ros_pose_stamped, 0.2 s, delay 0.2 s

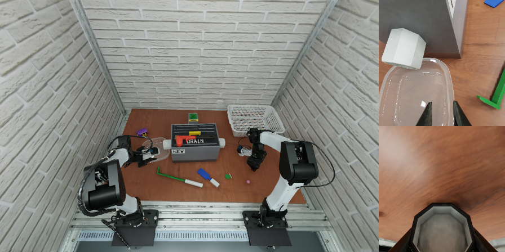R 271 -334 46, -16 -24 -96, 76 -64 3, 66. L 294 263 88, 39 -64 -67, -92 -24 -31, 26. Camera -140 71 865, 65 -1 -76, 0 -100 2
right_pose: {position: {x: 0.2713, y: -0.3342, z: 0.0456}, orientation: {x: 0.898, y: 0.416, z: -0.122, w: 0.074}}
right_gripper: {position: 0.0659}
left_pose: {position: {x: 0.2943, y: 0.2633, z: 0.0875}, orientation: {x: 0.683, y: -0.605, z: 0.391, w: 0.119}}
left_gripper: {position: 0.0263}

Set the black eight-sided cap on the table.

right_pose: {position: {x: 0.2712, y: -0.3342, z: 0.0443}, orientation: {x: 0.895, y: 0.417, z: -0.141, w: 0.066}}
right_gripper: {position: 0.0526}
left_pose: {position: {x: 0.2944, y: 0.2633, z: 0.0876}, orientation: {x: 0.683, y: -0.605, z: 0.391, w: 0.119}}
left_gripper: {position: 0.0266}
